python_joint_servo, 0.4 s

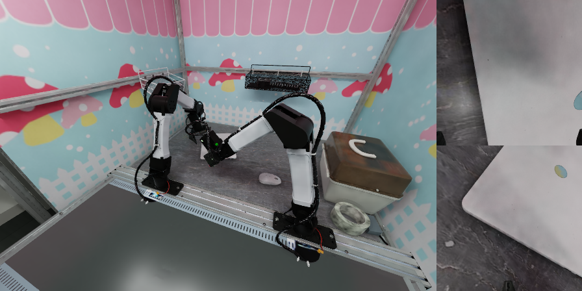R joints 75 109 64 -3 31 5, 208 124 66, 64 41 -65, 72 -62 32, 0. L joints 2 109 78 -50 16 -21, 382 268 46, 13 -28 -95, 35 -88 31, 100. Camera -395 -131 554, 79 30 -54, 36 -93 0
right.servo_j([1.306, 1.904, 1.118, -0.054, 0.542, 0.084])
right.gripper.move(0.000)
left.servo_j([0.028, 1.910, 1.358, -0.877, 0.286, -0.372])
left.gripper.move(0.100)

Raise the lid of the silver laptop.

right.servo_j([1.320, 1.967, 1.173, -0.018, 0.536, 0.041])
left.servo_j([0.032, 1.931, 1.342, -0.873, 0.297, -0.378])
